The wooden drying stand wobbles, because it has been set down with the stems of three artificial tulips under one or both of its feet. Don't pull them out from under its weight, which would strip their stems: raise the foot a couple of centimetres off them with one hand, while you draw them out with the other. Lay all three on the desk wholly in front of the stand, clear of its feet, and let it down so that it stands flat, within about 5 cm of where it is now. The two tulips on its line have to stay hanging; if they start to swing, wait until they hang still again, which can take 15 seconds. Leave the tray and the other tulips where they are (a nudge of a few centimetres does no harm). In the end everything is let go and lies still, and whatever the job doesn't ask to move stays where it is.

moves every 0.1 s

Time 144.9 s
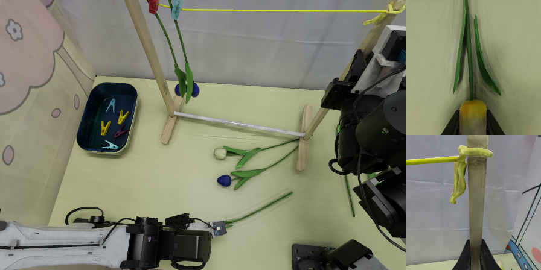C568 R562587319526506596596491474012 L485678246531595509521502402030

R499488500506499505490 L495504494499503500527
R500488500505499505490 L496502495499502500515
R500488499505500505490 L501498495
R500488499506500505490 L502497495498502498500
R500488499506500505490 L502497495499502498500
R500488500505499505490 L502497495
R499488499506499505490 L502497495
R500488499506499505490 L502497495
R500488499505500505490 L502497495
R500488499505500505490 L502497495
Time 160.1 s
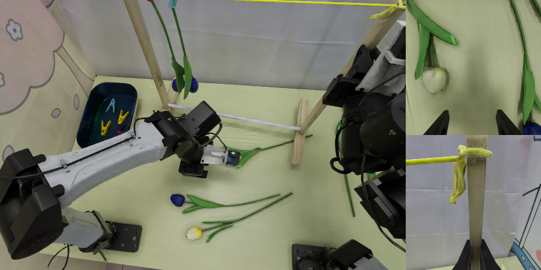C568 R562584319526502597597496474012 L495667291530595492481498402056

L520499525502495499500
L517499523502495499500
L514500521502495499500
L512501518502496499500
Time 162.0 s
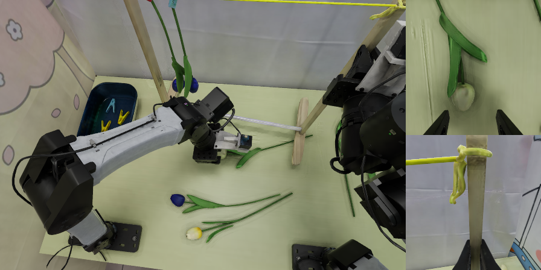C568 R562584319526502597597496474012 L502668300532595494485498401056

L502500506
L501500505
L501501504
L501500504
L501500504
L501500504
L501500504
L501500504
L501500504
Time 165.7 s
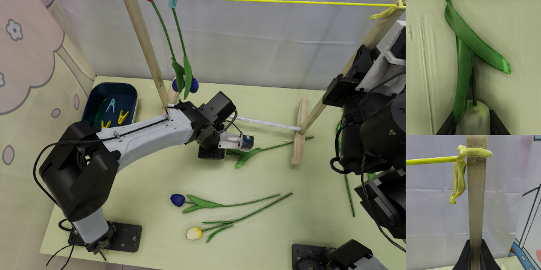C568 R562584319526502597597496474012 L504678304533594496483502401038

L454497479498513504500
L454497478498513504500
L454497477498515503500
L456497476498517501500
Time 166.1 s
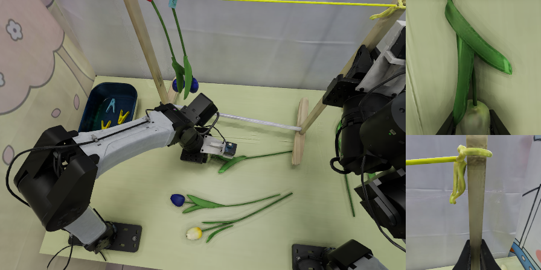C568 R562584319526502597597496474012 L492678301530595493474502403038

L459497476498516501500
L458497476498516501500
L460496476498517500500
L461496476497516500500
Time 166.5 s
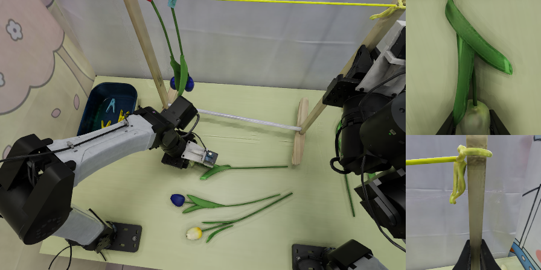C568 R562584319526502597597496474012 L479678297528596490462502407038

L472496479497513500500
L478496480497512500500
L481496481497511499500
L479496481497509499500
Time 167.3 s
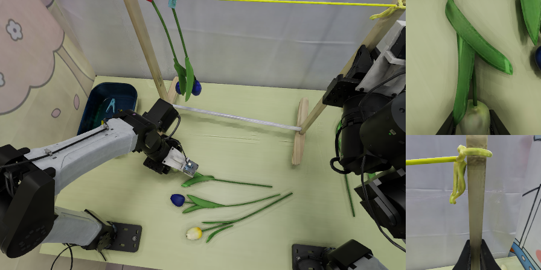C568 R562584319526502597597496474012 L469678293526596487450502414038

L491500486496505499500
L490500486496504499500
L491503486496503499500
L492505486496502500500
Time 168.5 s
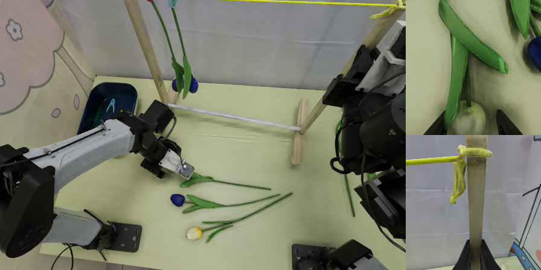C568 R562584319526502597597496474012 L467679292528595484447502415056

L497500491
L497501490497501501500
L497501490497501501500
L497501490497501501500
L497501490497501501500
L497501490497501501500
L497500491
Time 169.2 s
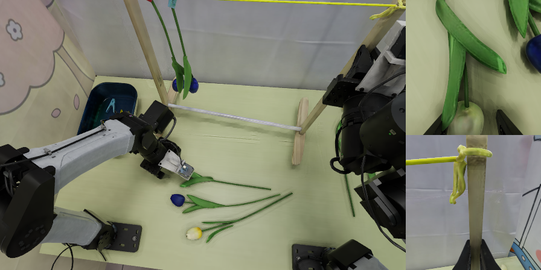C568 R562584319526502597597496474012 L467680292528595484447501415056

L497499493
L498499495
L499498496
L499498495
L499498496
L499498496
L499498496
L499498496
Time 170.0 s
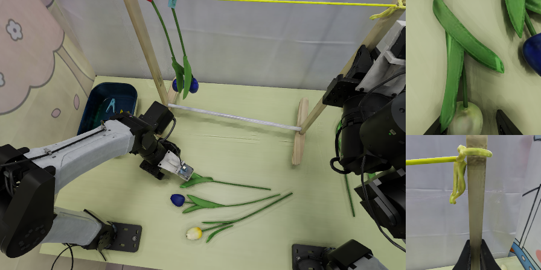C568 R562584319526502597597496474012 L467680291527595483447500415056

L499498496
L499498497
L500498498
L500499498
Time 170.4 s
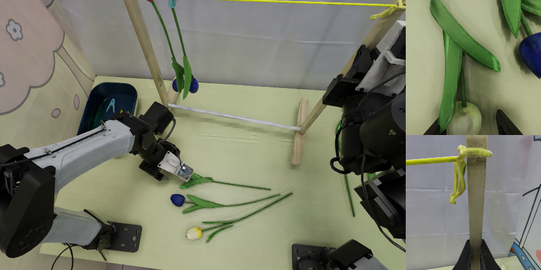C568 R562584319526502597597496474012 L466680290526595482447498415056

L501499499
hold
L501498500
L501498500
R501503500 L497485505
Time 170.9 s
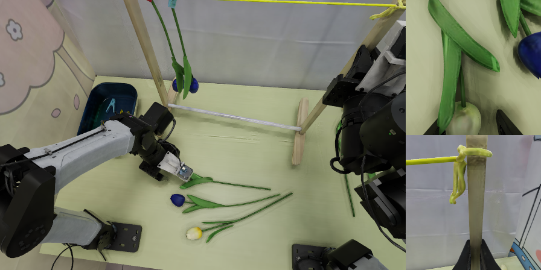C568 R562584319526502597597496474012 L466680290526595481447498415056

R501507500 L493472510
R501513500 L488459511
R502515500 L485451512502500498500
R503512499 L483454505
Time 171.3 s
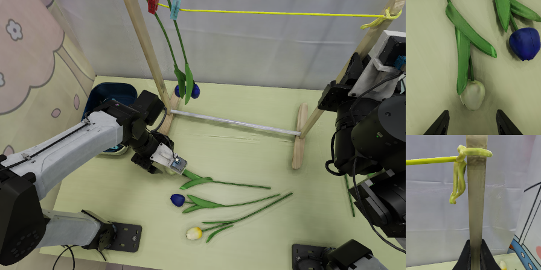C568 R561589319526505596596494474012 L463669294527595483448500415056

R503508499 L479458498
R503506498 L477463495
R502506499 L477466494
R502506499501500501490 L480470495
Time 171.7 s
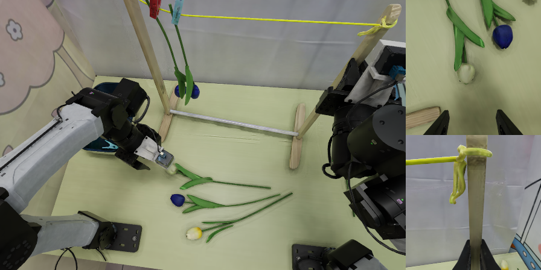C568 R562592318526503597597496474012 L456659293527595482448499414056

R502505500 L486478496
R502506500 L488482497
R502507500 L489484497
R502507500 L489484499
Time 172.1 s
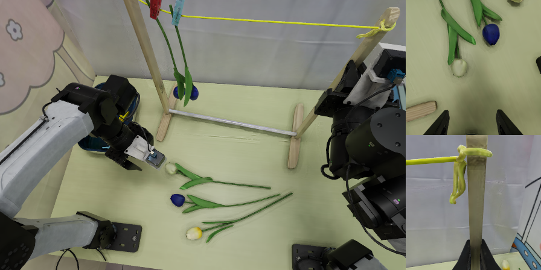C568 R562593318526503597597497475012 L452655292527594480448497415056

R502507500 L491485500
R502507500 L492486501
R502507500 L492487501
R502506500 L493489502
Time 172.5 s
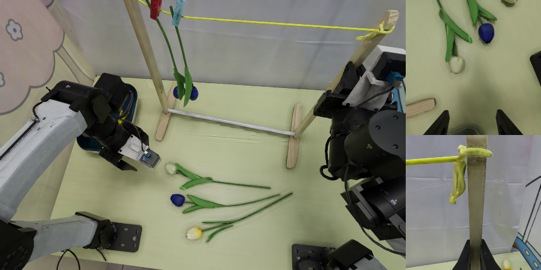C568 R562594318525502597597498475012 L450652291527594480447497415056

R503508500 L495491502
R503510500 L497492503
R503509500498500498533 L498493504
R502509501497500498533 L498493504
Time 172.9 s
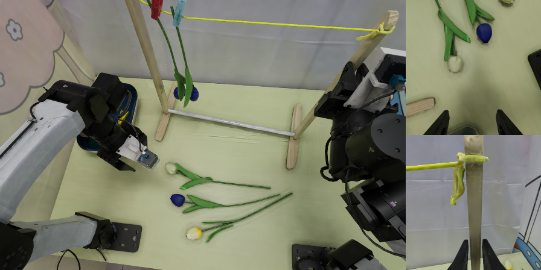C568 R562593318525500597597501475031 L450652291527594479447497415056

R502511502496500497525 L498494504
R501517503493500494500 L498494504
R501519504492500492500 L498494504
R501521504491500492500 L498494504
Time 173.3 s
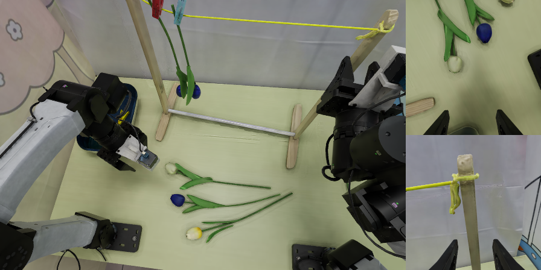C568 R562590317525497597597506475043 L450652291527594479447497415056

R501522504490500491500 L498494504
R500523504490500491500 L499494504
R500523504490500491500 L499496503
R500523504490500491500 L499499501
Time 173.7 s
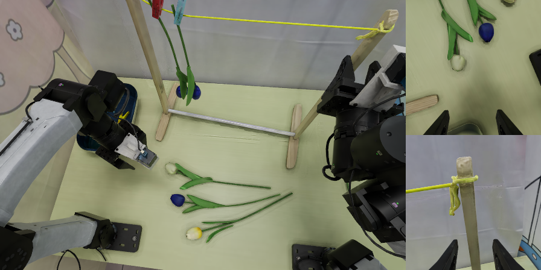C568 R562590317525497597597506475043 L450650292528594481447499415056

R501524504489501491500
R500524504489501491500
R500524504489500491500
R501524504489500491500
R500524504489500491500
R500524504489501491500
R500524503489501490500
R501524503489501490500
R501524504489501490500
R501524504489501490500
R500524503489500490500
R500524503489501490500
R500524503489501490500
R501524503489501490500
R501524504489501490500
R501524504489501490500
R501524504489501490500
R501524504489501490500
R500524503489501490500
R500524503489501490500
R501524503489501490500
R499523494489501490500
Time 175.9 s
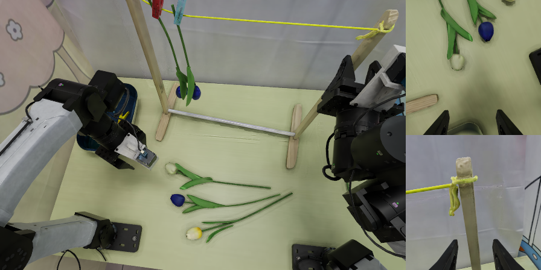C568 R562590317525496597597507475043 L449650292527594482447499415056

R496523485489501490500
R494524474489501490500
R494527472488501489500
R497531476486503488500
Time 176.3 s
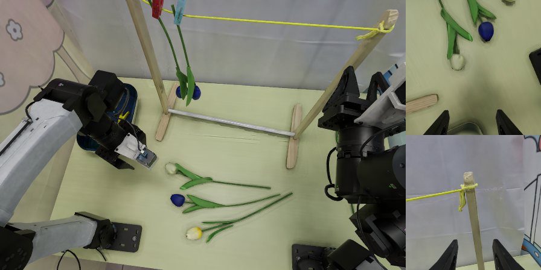C568 R559587309522493597597511479043 L449650292527594482447499415056

R498532482485504487500
R498534487485504486500
R499534490485504485500
R500533492486504485500
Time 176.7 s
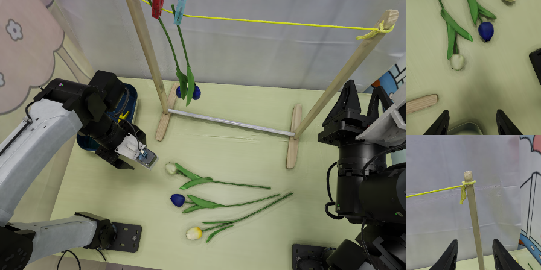C568 R558587303523495597597511478043 L449650292527594482447499415056

R499531494487504486500
R499530494487503486500
R498530495487503485500
R498529494488502485500
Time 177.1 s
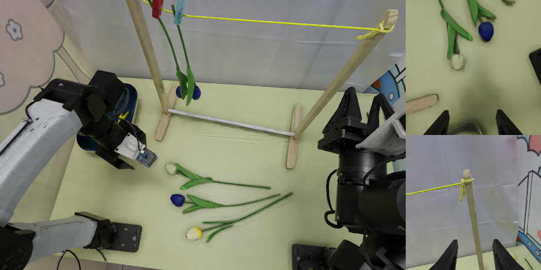C568 R558587300524496597597512477043 L449650292527594482447499415056

R498529497488502485500
R499528500488502485500
R499527502488502484500
R499527503488502485500
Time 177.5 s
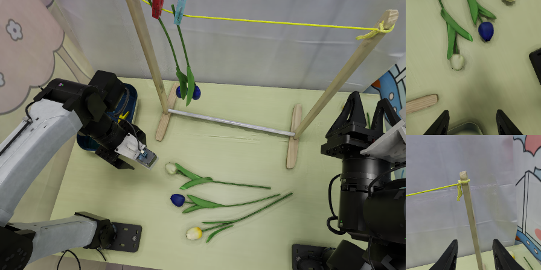C568 R559587298524495597596513476043 L449650292527594482447499415056

R497527503488501484500
R497527503488501485500
R497526503488501485500
R497526504489501485500
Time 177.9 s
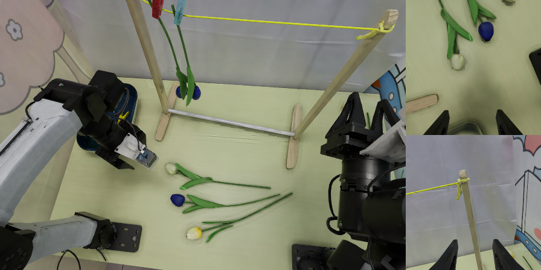C568 R559587298525496597596512476043 L449650292527594482447499415056

R497525504489501485500
R497525504489501485500
R497525504489501485500
R497525504489501485500
R497525504489501485500
R497524503489501486500
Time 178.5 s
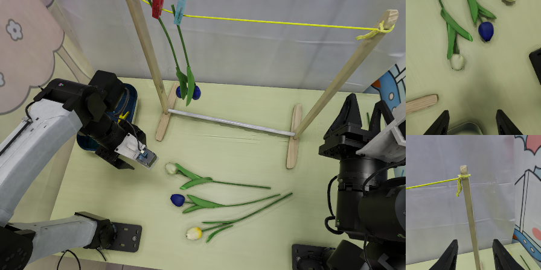C568 R559590298525498597597507475043 L449650292527594482447499415056

R497520503491500488500
R499513501494500492500
R500509500496500494500
R500507500497500496500
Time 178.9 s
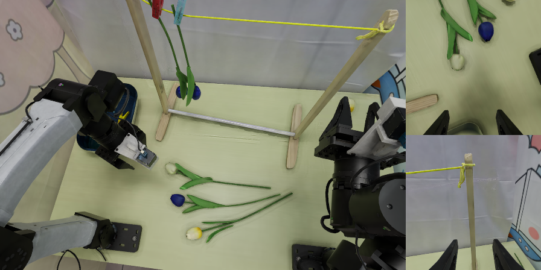C568 R558592299525500597597501475043 L449650292527594482447499415056

R500506500497500496500
R500506500497500496500
R500505500497500497500
R500505500497500497500
R500505500497500497500
R500505500497500497500
R500505500497500497500
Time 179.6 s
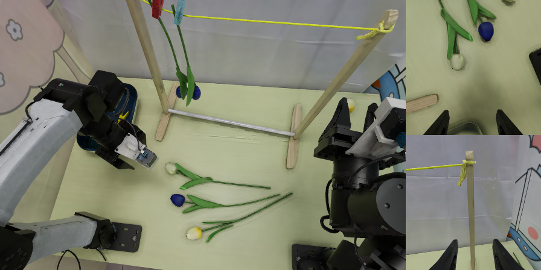C568 R558593299525501597597500475043 L449650292527594482447499415056

R500504500498500498500
R500502500
R500502500
R500502500
R500502500
R500502500
R500502500
hold
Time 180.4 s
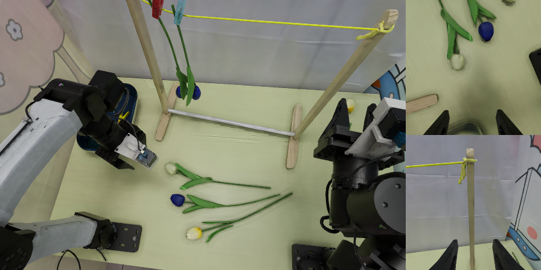C568 R558594299525502597597498475043 L449650292527594482447499415056

hold
hold
hold
hold
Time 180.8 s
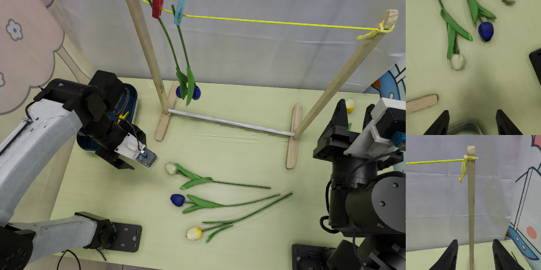C568 R558594299525502597597497475044 L449650292527594482447499415056

hold
hold
hold
hold
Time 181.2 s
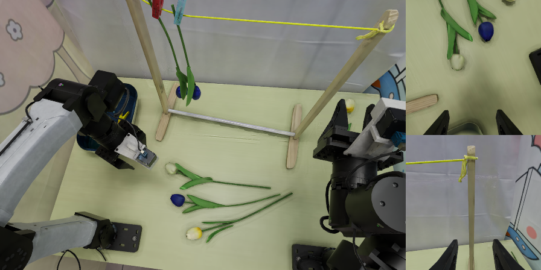C568 R558594299525502597597497475044 L449650292527594482447499415056

done
